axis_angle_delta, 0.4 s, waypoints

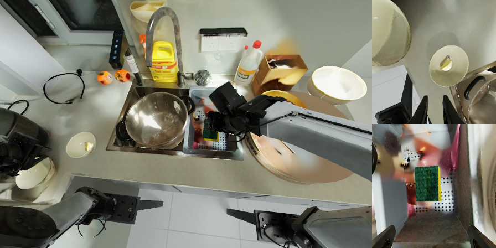R 316 -88 90, 39 8 -92, -9 -99 -12, 93. L 138 498 159, 32 13 -94, 91 -31 26, 21. Camera 47 3 578, 48 9 -87, 10 -99 -5

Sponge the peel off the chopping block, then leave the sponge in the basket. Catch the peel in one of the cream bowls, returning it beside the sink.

right position: 0.0 0.0 0.8; rotation: 0.12 -0.95 -0.28 1.2; gripper: 9.4
left position: 0.6 0.2 0.4; rotation: 0.23 -0.94 -0.25 1.2; gripper: 2.2
